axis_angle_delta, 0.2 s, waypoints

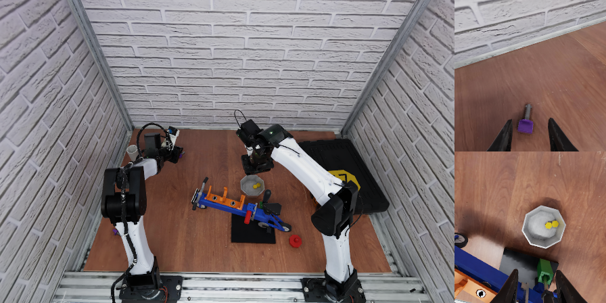R 360 -39 192, 24 6 -97, 25 -97 0, 39. L 544 289 90, 78 -30 -54, -38 -92 -3, 36. Camera -115 66 891, 63 -1 -78, 1 -100 2

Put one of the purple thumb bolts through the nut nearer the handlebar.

right position: 0.0 0.0 0.1; rotation: 0.48 0.82 0.31 0.2; gripper: 3.9
left position: -1.0 0.4 -2.5; rotation: -0.08 0.07 -0.99 6.5; gripper: 3.7
